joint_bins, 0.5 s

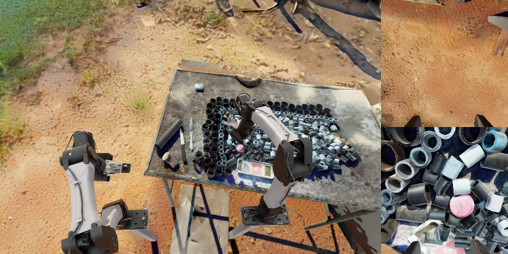R joints 14 101 86 -73 -1 -25, 319 -222 119, 2 3 -100, 63 -78 -1, 48. L joints 19 56 61 -82 6 111, 159 349 172, 23 -3 -97, -97 5 -23, 51. Camera -159 25 955, 55 -2 -83, -3 -100 0

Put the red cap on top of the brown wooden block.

119 140 125 129 134 89 135 128 128 128 128 128 128 144
